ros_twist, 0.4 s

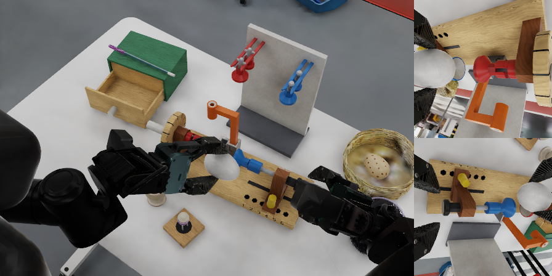R 532 -199 117, 39 63 -67, 81 11 58, 45. L 472 -35 131, 76 -36 -55, 61 8 79, 55. Camera 18 -325 967, 47 34 -81, 59 -81 0

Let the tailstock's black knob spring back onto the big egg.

right_twist: {linear: {x: 0.020, y: 0.041, z: -0.038}, angular: {x: 0.00, y: 0.00, z: 0.00}}
right_gripper: {position: 0.046}
left_twist: {linear: {x: 0.000, y: 0.001, z: 0.000}, angular: {x: 0.00, y: 0.00, z: 0.00}}
left_gripper: {position: 0.049}
